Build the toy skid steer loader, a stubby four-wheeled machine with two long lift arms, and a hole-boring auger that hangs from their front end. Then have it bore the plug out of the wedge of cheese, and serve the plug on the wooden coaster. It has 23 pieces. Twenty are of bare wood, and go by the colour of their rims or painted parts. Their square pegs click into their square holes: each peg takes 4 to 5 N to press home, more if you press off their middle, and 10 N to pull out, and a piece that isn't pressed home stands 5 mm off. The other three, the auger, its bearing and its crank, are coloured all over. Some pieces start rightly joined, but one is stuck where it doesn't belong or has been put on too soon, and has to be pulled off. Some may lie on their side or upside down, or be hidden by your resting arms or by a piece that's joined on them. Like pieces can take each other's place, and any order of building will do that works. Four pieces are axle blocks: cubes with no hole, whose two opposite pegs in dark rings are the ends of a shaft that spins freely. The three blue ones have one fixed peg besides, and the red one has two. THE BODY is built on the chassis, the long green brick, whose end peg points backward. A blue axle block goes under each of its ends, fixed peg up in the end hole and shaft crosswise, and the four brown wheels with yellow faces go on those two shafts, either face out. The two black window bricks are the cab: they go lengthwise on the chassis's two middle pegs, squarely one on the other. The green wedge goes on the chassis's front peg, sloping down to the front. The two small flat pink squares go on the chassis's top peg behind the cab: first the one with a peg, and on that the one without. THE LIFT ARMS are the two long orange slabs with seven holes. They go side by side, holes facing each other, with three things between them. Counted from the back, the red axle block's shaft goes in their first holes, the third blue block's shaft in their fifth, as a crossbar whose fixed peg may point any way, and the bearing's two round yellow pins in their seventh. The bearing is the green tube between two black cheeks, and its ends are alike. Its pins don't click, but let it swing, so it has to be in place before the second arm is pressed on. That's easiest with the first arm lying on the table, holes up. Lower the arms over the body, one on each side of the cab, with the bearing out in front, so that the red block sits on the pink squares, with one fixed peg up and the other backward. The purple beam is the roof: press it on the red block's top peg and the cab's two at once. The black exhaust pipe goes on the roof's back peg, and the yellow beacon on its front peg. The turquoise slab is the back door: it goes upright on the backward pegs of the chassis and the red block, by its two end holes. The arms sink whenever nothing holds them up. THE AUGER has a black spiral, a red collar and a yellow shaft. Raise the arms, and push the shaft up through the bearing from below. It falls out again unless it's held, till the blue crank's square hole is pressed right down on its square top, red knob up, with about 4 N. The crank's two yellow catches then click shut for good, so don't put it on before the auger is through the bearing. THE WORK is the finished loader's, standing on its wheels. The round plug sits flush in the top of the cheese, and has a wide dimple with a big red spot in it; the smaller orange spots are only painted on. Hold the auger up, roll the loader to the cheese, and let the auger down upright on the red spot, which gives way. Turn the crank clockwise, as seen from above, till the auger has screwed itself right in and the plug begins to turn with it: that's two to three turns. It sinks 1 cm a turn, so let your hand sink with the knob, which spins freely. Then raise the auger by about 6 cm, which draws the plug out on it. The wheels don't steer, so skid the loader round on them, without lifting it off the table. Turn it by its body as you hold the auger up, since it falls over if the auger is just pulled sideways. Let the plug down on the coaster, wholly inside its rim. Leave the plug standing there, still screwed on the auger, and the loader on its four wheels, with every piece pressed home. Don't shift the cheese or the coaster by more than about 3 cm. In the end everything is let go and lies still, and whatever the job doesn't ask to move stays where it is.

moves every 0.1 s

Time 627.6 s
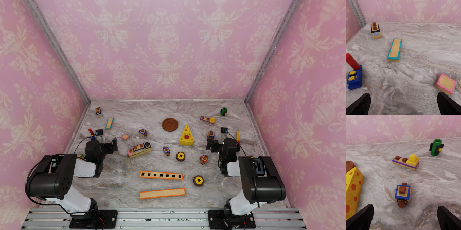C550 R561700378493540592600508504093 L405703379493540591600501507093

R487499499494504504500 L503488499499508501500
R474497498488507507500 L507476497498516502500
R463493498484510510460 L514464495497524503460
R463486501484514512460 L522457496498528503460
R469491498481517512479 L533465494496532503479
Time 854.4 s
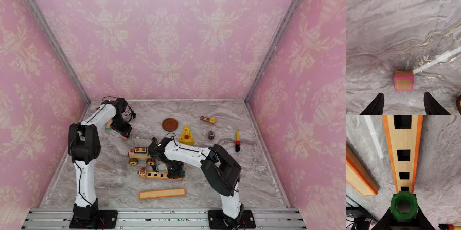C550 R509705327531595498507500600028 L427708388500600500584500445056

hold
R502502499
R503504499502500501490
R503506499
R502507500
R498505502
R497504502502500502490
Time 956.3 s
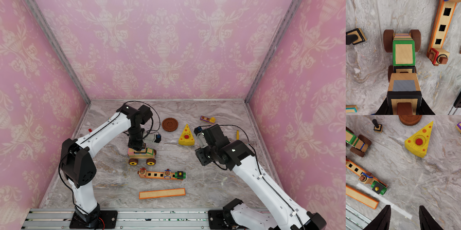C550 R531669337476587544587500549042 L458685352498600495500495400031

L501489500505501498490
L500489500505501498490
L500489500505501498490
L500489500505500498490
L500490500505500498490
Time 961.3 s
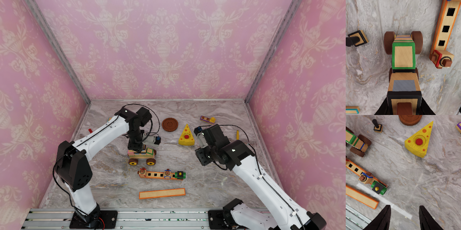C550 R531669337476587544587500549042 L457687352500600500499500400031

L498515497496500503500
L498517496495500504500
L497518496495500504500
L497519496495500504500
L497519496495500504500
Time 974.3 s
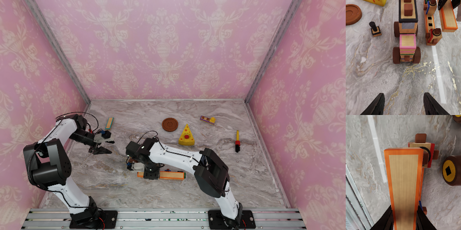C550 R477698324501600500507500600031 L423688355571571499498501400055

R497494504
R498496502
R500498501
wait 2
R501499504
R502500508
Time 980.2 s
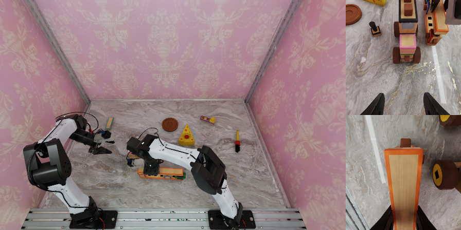C550 R476699328501600500507500600031 L423688355571571499498501400055

R503501500
R502501500
R502500500
R502501500500501501490
R502501500
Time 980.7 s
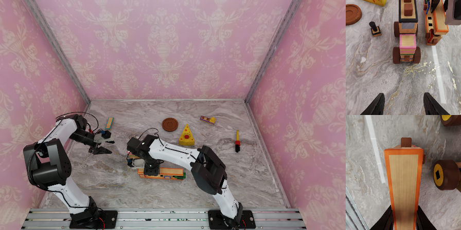C550 R477700328501600500506500600031 L423688355571571499498501400055

R503501500
R503502500
R503502500
R503502500
R502502500
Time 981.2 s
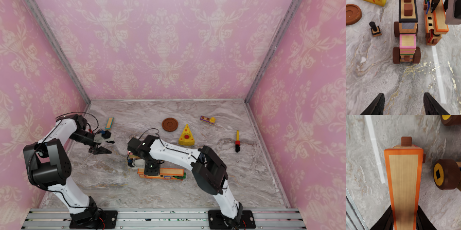C550 R477700328500600500506500600031 L423688355571571499498501400055

R502502501
R502502500
hold
hold
hold
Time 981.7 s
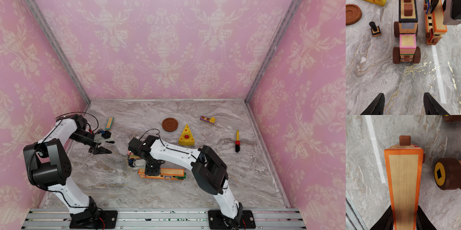C550 R478701328500600500507500600031 L423688355571571499498501400055

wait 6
R501505499499500499490
R502511499
R504516498498500497490
R505520498497500496490
R506523497497500495490
R508527496497500494490
R508528496496500493490
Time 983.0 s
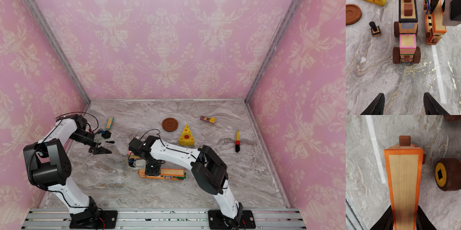C550 R478702328500600499507500600031 L423688355571571499498501400055

R509530495496500493490
R509528495496500493490
R509528495496500493490
R507521496497500494490
R505514497498500496490
R503509498499500497490
R501503499499500498490
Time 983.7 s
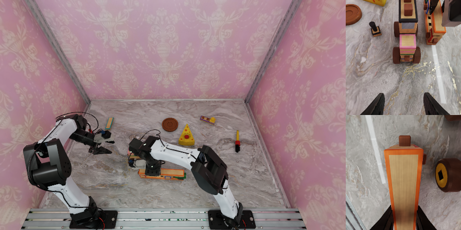C550 R478702328500600499507501600031 L423688355571571499498501400055

R502504499
R502505499
R502507499
R502507499
R502507499
R502507499
R502507499
R501507499
R502507499
R501506499
R501506499
R501506499
R501506499
R501506499
R501505500
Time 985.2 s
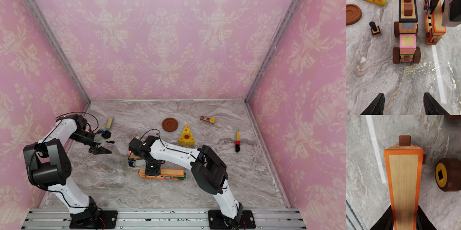C550 R478702328501600499507501600031 L423688355571571499498501400055

R501504500
R501503499
R501503499
hold
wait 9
R501500500 L497498509499493501500
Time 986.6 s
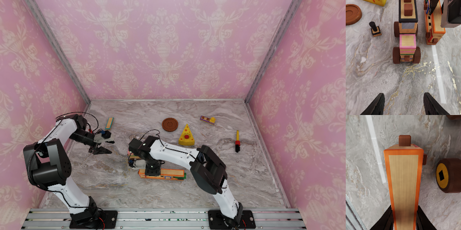C550 R478702328501600499507501600031 L423688355571571499498500400055

R500500500500500500490 L494496518498485502500
R500485500 L492494527497479503500
R500471500 L490491533498475504500
R506459498507500500490 L489489537499473504500
R512448495515499501490 L488488540500472505500
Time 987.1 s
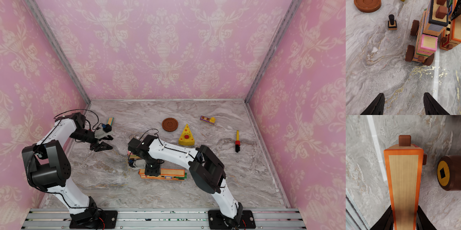C550 R479702328505600498508501600031 L421687362568573511523493403055

R515438496522499503490 L487488541501472506500
R516427496527498505490 L486487542501472506500
R513422500529499507490 L486486542501472506500
R514423504531500507490 L487485543501472507500
R516427505531501506490 L487484544502472507500
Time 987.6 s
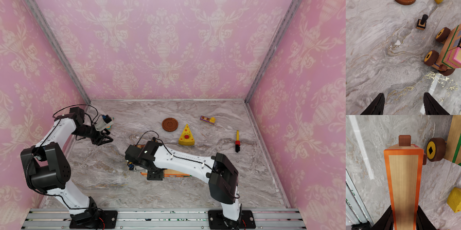C550 R484686323507597522503478597031 L417686371557578525553488416055

R517429505531501505490 L486483544503472507500
R516428506531501506490 L486482542504474506500
R516425508531501507490 L487482539505476506500
R514422511532500508490 L489483534505481506500
R512418512533500509490 L491485530506485505500
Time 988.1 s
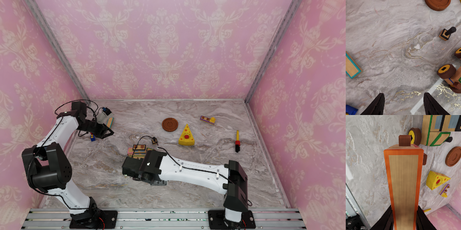C550 R489672321510588547498453588031 L415684380545582535574487434055

R508428513527501510490 L492486526507490504500
R503428517527501511490 L493488523507493504500
R500427521528501510490 L495488521507496504500
R489434527531500510490 L496488520508498504500
R479445532533499509490 L497489519508499503500
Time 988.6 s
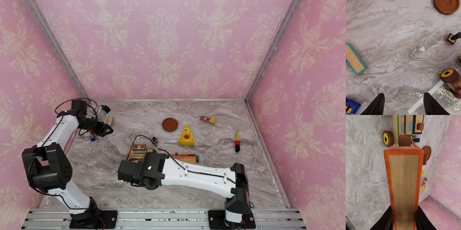C550 R487659325508574566498434575031 L413683382541583537579488439055

R473465535533500507490 L497490518508499503500
R467476535534499507490 L497491516507499503500
R466480533535499508490 L498494512505500502500
R467481532535499509490 L498498507503500501500
R466479529535499510490 L499500503
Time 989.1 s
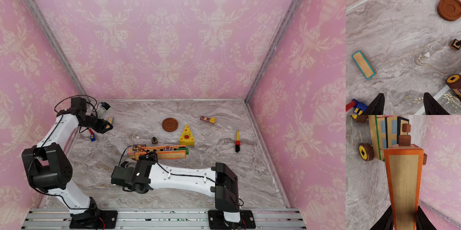C550 R477667334508554584491417555031 L413680386539581543579494439055

R467476527535499511490 L500503501
R470472525533500512490 L500503500
R473468522531501513490 L500503499
R476465519528502513490 L500502499
R480465517526503512490
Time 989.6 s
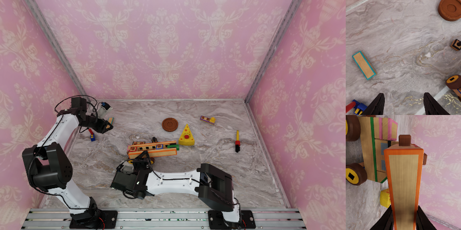C550 R468675340502533594487406533031 L413681386539581543579494439055

R483465515524503512490
R485463513522504513490
R487461512520505514490
R489459512519506515490
R494456510515507515490
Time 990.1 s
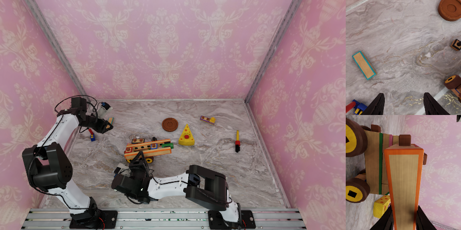C550 R462680343497518598484403517031 L413681386539581543579494439055

R497455510514507516490
R499455510513507516490
R501458509512507516490
R501461509512507515490
R500462508511507515490
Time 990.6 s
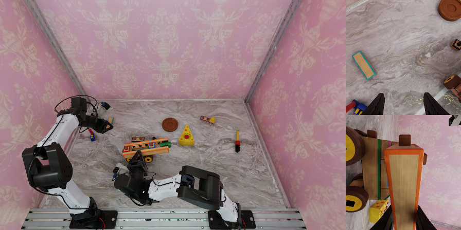C550 R459681345496510599484402509031 L413681386539581543579494439055

R500462508510506515490
R502461507508506516490
R504459506507506516490
R505458505506506516490
R506460504505506516490
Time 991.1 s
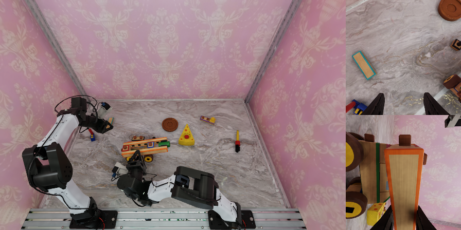C550 R458681345497505600485401505031 L413681386539581543579494439055

R506462504504505515490
R506463504504505515490
R505464503504504514490
R504466503504504513490
R501469501503502511490
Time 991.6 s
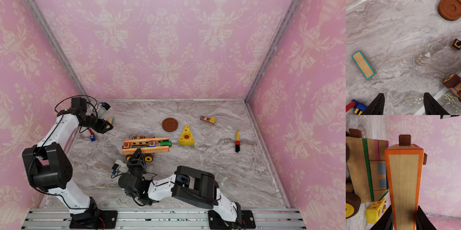C550 R460677346501502600490400502031 L413681386539582543579494439055

R499475500502501509490
R498484500501499506490
R498496500
R497505500
R497508500499498498490
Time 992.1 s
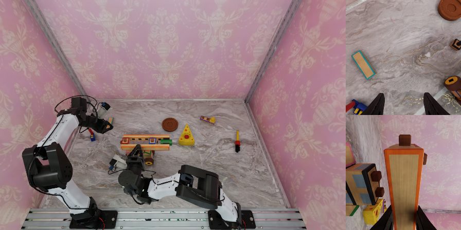C550 R460669346503500600499400500031 L413681386539582543579494439055

R497508500499498498490
R498508500
R498507500499499497490
R498506500
R499505500
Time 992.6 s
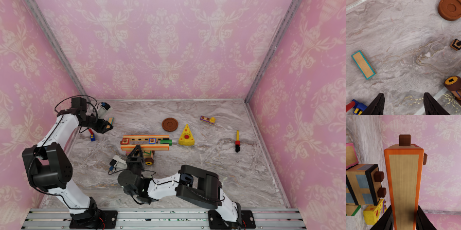C550 R460670346502501600498400501031 L413681386539582543579494439055

R499504500
R499503500
R500503500
R500503500
R500502500
R500502500
R500502500
R500502500
R500502500
R500502500
R500502500
R500502500
hold
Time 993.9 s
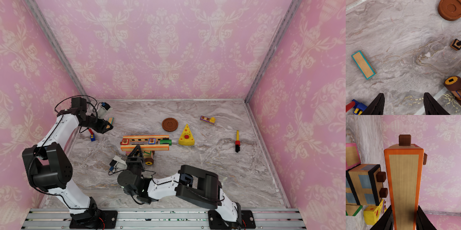C550 R460671347502501600497400501031 L413681386539582543579494439055

hold
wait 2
R498504500
R497506501501500501490
R497508502
R496507502
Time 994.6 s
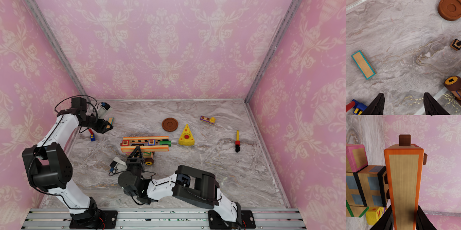C550 R459674347502501600496400501031 L413681386539582543579494439055

R497504502
R497503502502501502490
R497501502502501502490
R498498502
R499494502
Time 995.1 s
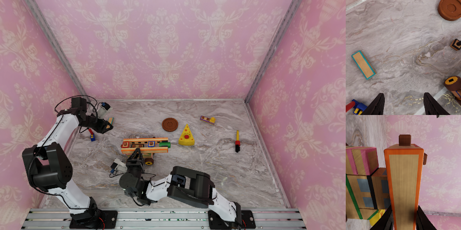C550 R458678347502500600495400500031 L413681386539582543579494439055

R499490502501500503490
R499491501501500503490
R499492501
R499492501
R499494501
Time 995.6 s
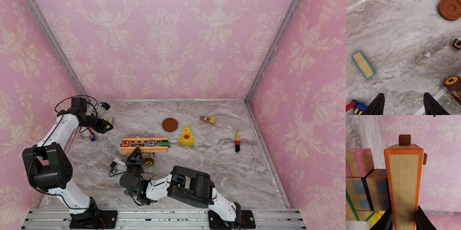C550 R458677347502500600498400500031 L413681386539582543579494439055

R500496500
R501497500
R501498500
R501498500
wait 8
R501501500
R501503500
R501506500
R501510500
R501515500
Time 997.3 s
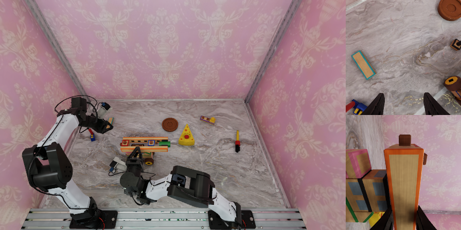C550 R458676348502499600499400499031 L413681386539582543579494439055

R502519500
R502523500
R501523499499500497490
R500526499499500496490
R500529499499500496490
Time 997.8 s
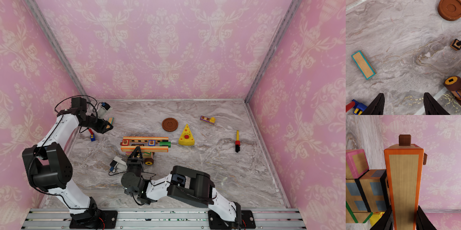C550 R459676348502499600502400499031 L413681386539582543579494439055

R501532499499500495490
R501532500499500495490
R501528499499500495490
R501525499499500495490
R501522500499500495490
